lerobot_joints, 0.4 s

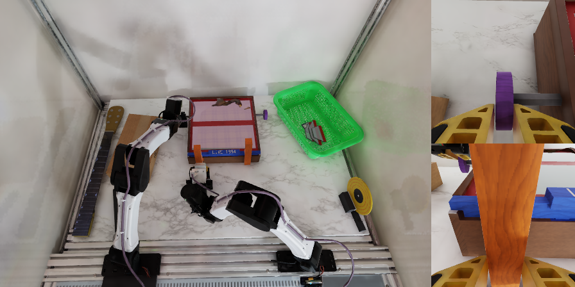R joints 64 134 66 44 59 20, 356 71 45, 98 2 -21, 3 -100 1, 25. L joints -14 133 102 -13 -11 -10, 600 173 77, 73 -1 -69, -1 -100 0, 12. Camera -104 1 986, 52 0 -85, -2 -100 -1
{"right_j1.pos": 63.9, "right_j2.pos": 133.6, "right_j3.pos": 65.7, "right_j4.pos": 44.4, "right_j5.pos": 59.0, "right_j6.pos": 20.1, "right_grip.pos": 27, "left_j1.pos": -14.3, "left_j2.pos": 132.9, "left_j3.pos": 102.3, "left_j4.pos": -13.4, "left_j5.pos": -10.9, "left_j6.pos": -9.9, "left_grip.pos": 13}

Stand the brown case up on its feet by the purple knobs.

{"right_j1.pos": 63.6, "right_j2.pos": 134.1, "right_j3.pos": 66.0, "right_j4.pos": 44.5, "right_j5.pos": 58.9, "right_j6.pos": 19.9, "right_grip.pos": 15, "left_j1.pos": -14.3, "left_j2.pos": 132.9, "left_j3.pos": 102.3, "left_j4.pos": -13.4, "left_j5.pos": -10.9, "left_j6.pos": -9.9, "left_grip.pos": 0}
